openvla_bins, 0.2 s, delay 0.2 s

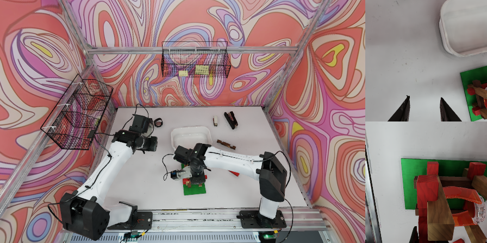R 62 277 784, 0 64 77, -12 -76 64, 16. L -150 115 789, 17 22 96, 98 4 -18, 33. Camera 885, 0 -64 -77

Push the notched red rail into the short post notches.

128 128 129 128 128 128 0 128 128 128 128 128 128 98
